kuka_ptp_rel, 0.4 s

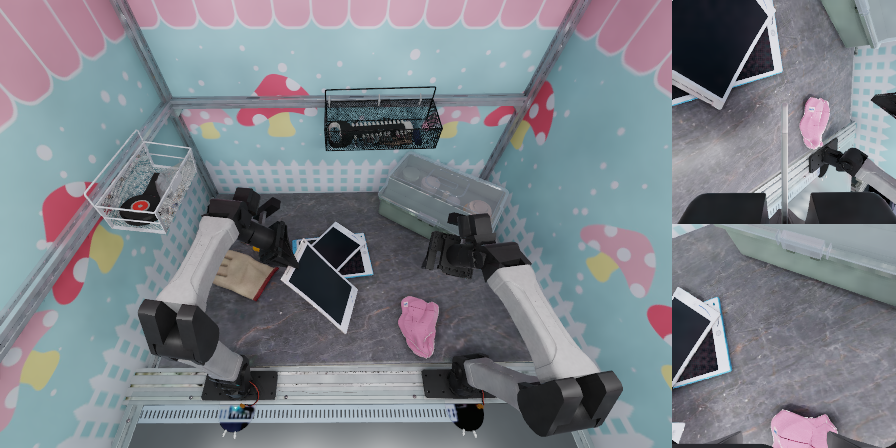R joints 8 67 66 -56 -3 20, 257 -248 190, 54 12 -83, -14 -96 -23, 74. L joints -8 90 90 -78 44 -10, 243 147 240, 5 -71 -71, -7 -71 70, 3. Camera -121 38 886, 62 0 -79, -1 -100 0

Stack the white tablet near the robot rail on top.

R: PTP_REL {A1 -5.29, A2 3.22, A3 3.93, A4 7.04, A5 3.64, A6 -9.86}
L: PTP_REL {A1 -5.68, A2 -9.23, A3 -10.43, A4 21.07, A5 -15.79, A6 -22.87}
L: GRIP(0.0)
